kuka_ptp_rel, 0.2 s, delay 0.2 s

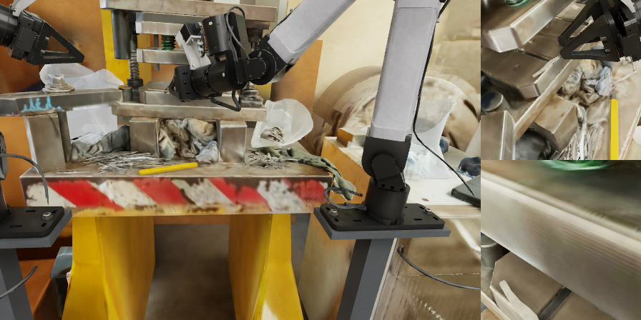R joints 58 91 43 32 21 5, 286 48 164, 77 58 -27, 60 -80 0, 27. L joints 21 38 44 -63 64 65, 175 221 232, 55 -75 -38, -83 -53 -16, 28. Camera -417 6 274, 92 -14 -37, -13 -99 6

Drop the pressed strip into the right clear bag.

R: PTP_REL {A1 -0.13, A2 -0.05, A3 0.44, A4 -0.94, A5 0.12, A6 0.10}
R: GRIP(0.0)
L: GRIP(29.1)
